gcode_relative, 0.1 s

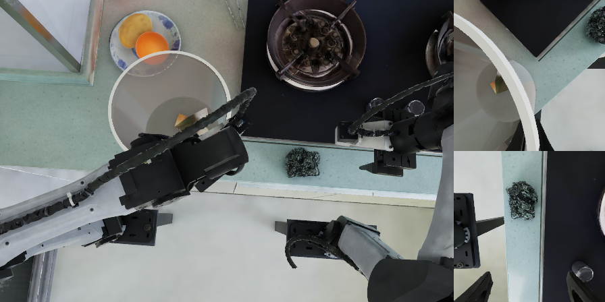R 193 -272 168, -1 29 -96, 100 0 -1, 80. L 164 36 171, 38 -16 -91, -70 -70 -17, 12. Camera 49 -9 816, 18 1 -98, 7 -100 0

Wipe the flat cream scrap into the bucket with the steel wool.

T1 G91 G1 X0.0 Y0.0 Z0.0 A0.0 B0.0 C0.0 S79.9
T2 G91 G1 X0.0 Y-0.1 Z0.3 A0.0 B0.0 C0.0 S0.0
